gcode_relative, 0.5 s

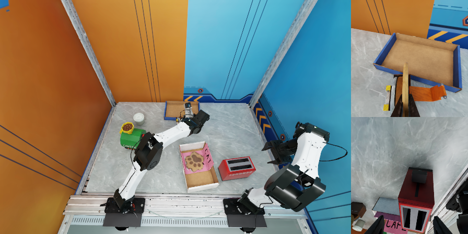R 194 -414 195, 13 26 -96, -97 -16 -18, 59. L 476 -14 166, 85 26 -46, 28 -96 -2, 6. Camera -123 40 882, 64 1 -77, 1 -100 0

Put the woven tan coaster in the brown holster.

T1 G91 G1 X0.0 Y0.0 Z0.0 A0.0 B0.0 C0.0 S59.6
T2 G91 G1 X-1.3 Y-0.4 Z-14.5 A0.8 B-2.6 C-0.3 S0.0
